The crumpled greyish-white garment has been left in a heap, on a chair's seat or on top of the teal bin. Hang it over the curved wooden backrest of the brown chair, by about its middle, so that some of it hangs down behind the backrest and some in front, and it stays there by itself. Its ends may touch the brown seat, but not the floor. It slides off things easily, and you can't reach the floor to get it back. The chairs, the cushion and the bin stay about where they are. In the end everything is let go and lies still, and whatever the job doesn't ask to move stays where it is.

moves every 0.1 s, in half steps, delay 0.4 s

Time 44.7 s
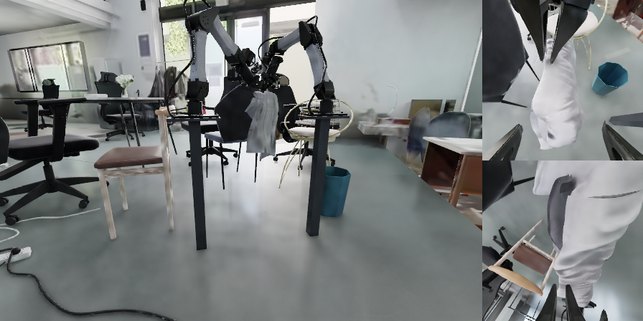C515 R538490613461592498570528435008 L528493593547562563575509435088

L517504525
L519508525
L519510525
L515508523
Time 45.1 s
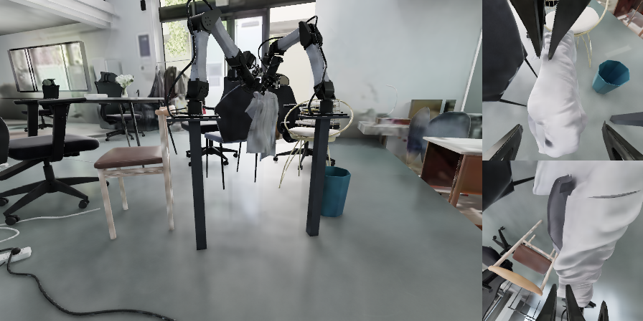C515 R538490613461592498570528435008 L529496593547563562575509435088

L515508523
L517508525
L519512525
L518512524
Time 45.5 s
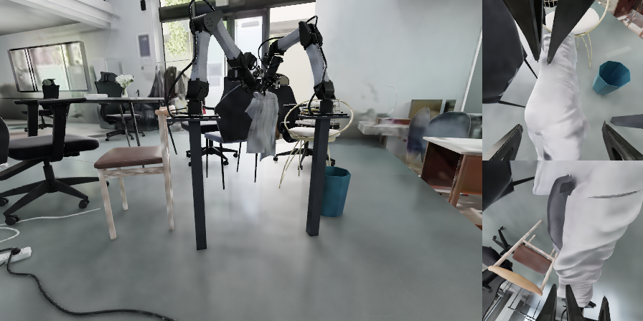C515 R538491613461592498571528435008 L530497595547563562575509435088

L516508521
L512504519
L511502517
L511502517
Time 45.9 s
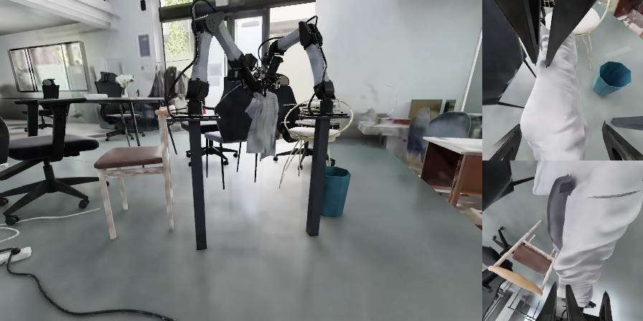C515 R538491613461592498571528435008 L531499597547563562575509435088

L509502516
L509502516
L507502510
L503502508
L501500504
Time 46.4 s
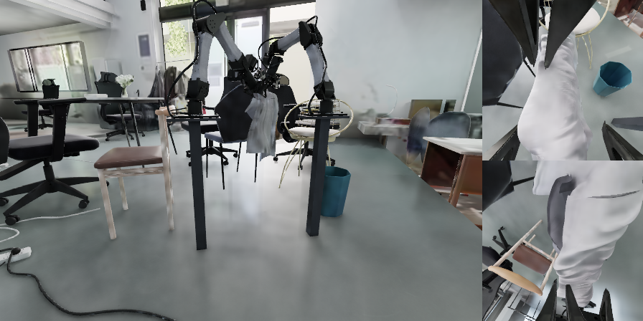C515 R538491613461592498571528435008 L532499598547563562575509435088

hold
L500500503500500500460
L500500500500500500460
L500500500500500500460
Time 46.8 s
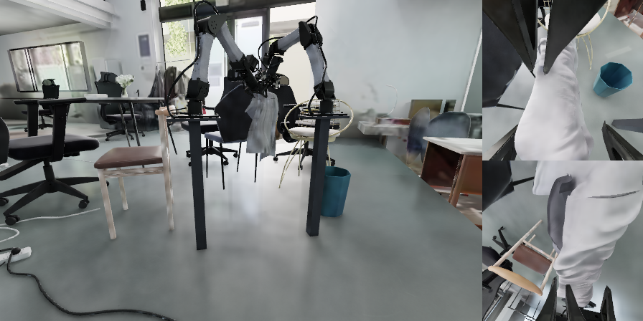C515 R538491613461592498571528435008 L533500599547563562575509435088

L500500500500500500460
L500502500500500500460
L500500500500500500460
hold
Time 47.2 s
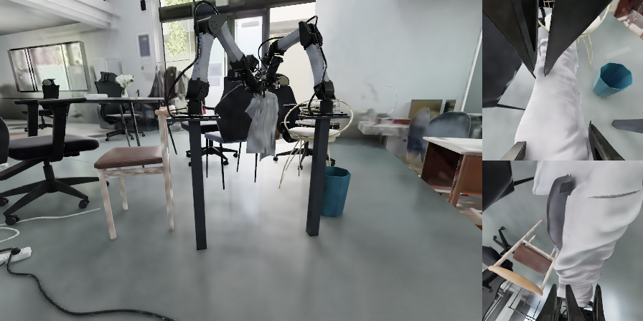C515 R538491613461592498570528435008 L533500599547563562575509435056

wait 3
R499500498500498500514
R499500498500498500508
hold
L500494500
L500490500
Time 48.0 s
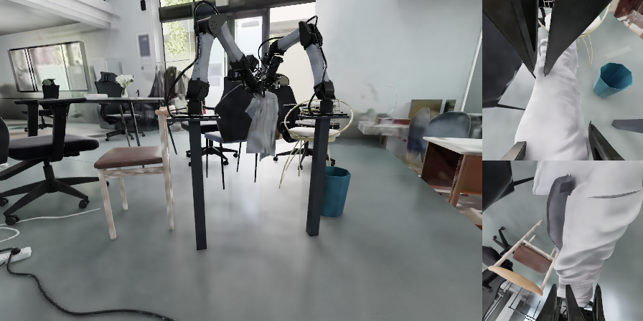C515 R538491613461592498570528435009 L533500599547563562575509435056

L500490500
L500490500
R511482504500500500507 L500492500
R524464509500500500507 L500492500
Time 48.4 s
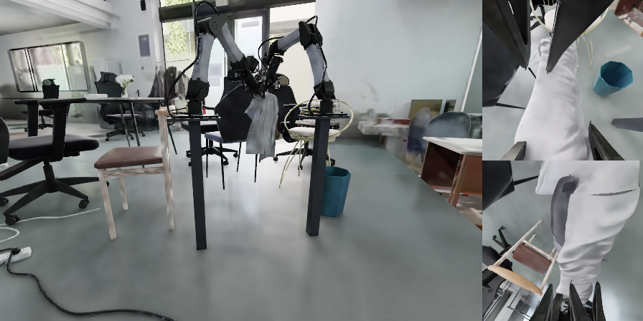C515 R538491613461592498571529435016 L533501599546564562575509434056

R541446514502504503517 L500492500
R547436519504506509514 L500492500
R558436511504510515529 L500492500
R564434504505514519523 L500492500
R563442497503514518511 L500492500
R566456485497514515522 L489474496503496500490
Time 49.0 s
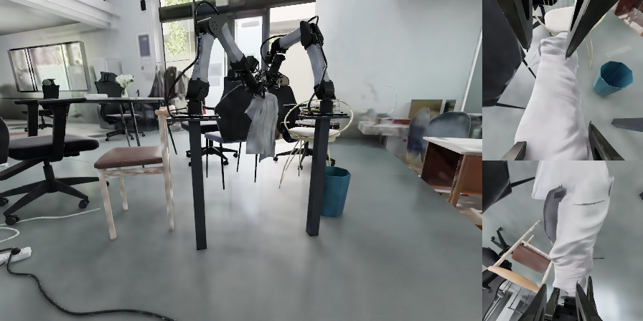C515 R544487613462592496570526434033 L533501599546564562575509434056

R567466482492512516522 L481458492503494500490
R559474485492510516510 L477450493506492501490
R544476489495508514511 L470438493508490501490
R530482487497504512511 L460434490508484504490
